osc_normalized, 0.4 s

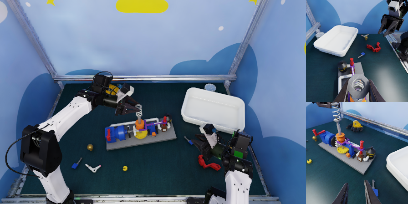R 231 -247 197, 66 65 -37, 70 -71 0, 24. L 363 11 253, -3 -94 -34, -100 2 3, 31. Camera -125 -58 883, 64 -1 -77, -1 -100 0

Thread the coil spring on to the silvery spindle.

[0.000, 0.000, 0.000, 0.000, 0.000, 0.000, 0.49, -0.001, 0.006, -0.049, -0.003, -0.007, 0.006, 1.00]
